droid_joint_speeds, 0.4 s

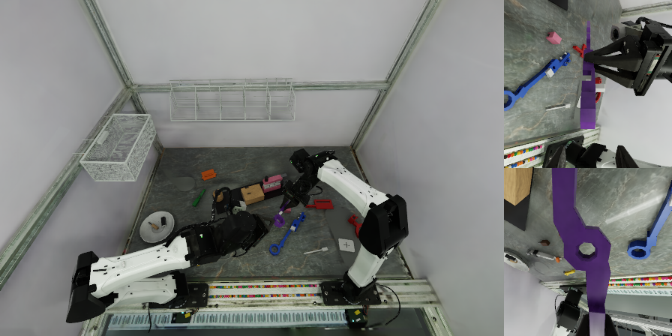R joints 26 103 91 -77 -33 60, 263 -76 179, -22 50 -84, -59 -75 -29, 10. L joints -68 61 51 -23 -13 -91, 160 -1 245, 50 -68 -54, 24 -50 84, 41. Camera -114 58 871, 64 -2 -77, -2 -100 1

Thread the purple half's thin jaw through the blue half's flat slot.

[0.00, 0.01, 0.01, 0.00, 0.00, 0.00, 1.00, 0.02, 0.03, -0.03, 0.09, 0.03, 0.02, 0.57]
